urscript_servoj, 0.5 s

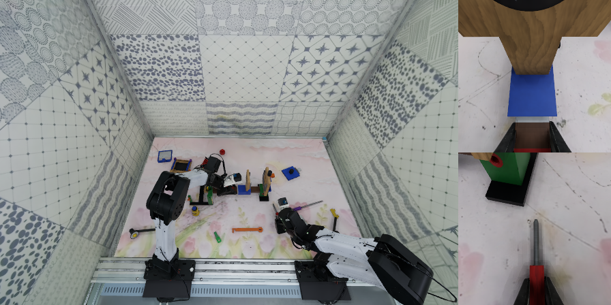R joints 41 67 12 2 18 22, 218 -173 15, 62 17 -77, 24 -97 -1, 13. L joints -22 115 68 -20 41 58, 348 42 39, 1 -73 -68, -100 -3 2, 30. Camera -95 65 906, 62 1 -78, 1 -100 0
servoj([0.7204, 1.1765, 0.2100, 0.0420, 0.3068, 0.3923]) # right
rq_move(217) # right
servoj([-0.3833, 2.0032, 1.1822, -0.3414, 0.7109, 1.0048]) # left
rq_move(168) # left

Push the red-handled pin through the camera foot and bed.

servoj([0.7226, 1.1756, 0.2126, 0.0323, 0.3139, 0.3976]) # right
rq_move(255) # right
rq_move(130) # left
